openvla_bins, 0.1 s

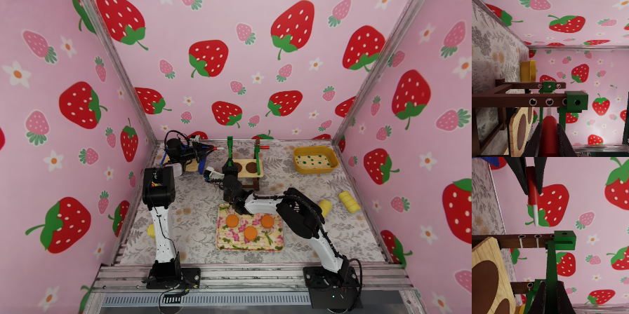R -27 20 889, -2 -78 63, 1 -63 -78, 12. L -124 -43 974, 95 -25 20, -1 -64 -77, 16. Camera 893, 0 -64 -77

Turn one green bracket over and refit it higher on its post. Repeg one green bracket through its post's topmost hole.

128 128 128 127 129 128 0 128 128 128 128 128 128 0
